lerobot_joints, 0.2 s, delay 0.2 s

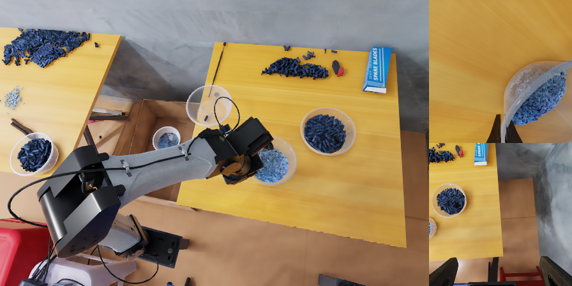R joints -13 77 99 -85 -6 -11, 269 -347 811, 47 0 -88, -2 -100 -1, 92. L joints -43 98 58 -34 3 -79, 250 56 536, 16 -22 -96, 56 -78 28, 6. Camera 65 20 1221, 33 20 -92, 24 -96 -12
{"right_j1.pos": -13.4, "right_j2.pos": 76.6, "right_j3.pos": 98.6, "right_j4.pos": -85.0, "right_j5.pos": -6.2, "right_j6.pos": -11.0, "right_grip.pos": 100, "left_j1.pos": -43.1, "left_j2.pos": 98.5, "left_j3.pos": 58.0, "left_j4.pos": -33.8, "left_j5.pos": 2.8, "left_j6.pos": -78.9, "left_grip.pos": 7}

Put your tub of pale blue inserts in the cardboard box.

{"right_j1.pos": -13.4, "right_j2.pos": 76.6, "right_j3.pos": 98.6, "right_j4.pos": -85.0, "right_j5.pos": -6.2, "right_j6.pos": -11.0, "right_grip.pos": 100, "left_j1.pos": -42.9, "left_j2.pos": 95.4, "left_j3.pos": 60.1, "left_j4.pos": -39.9, "left_j5.pos": 3.4, "left_j6.pos": -78.8, "left_grip.pos": 0}
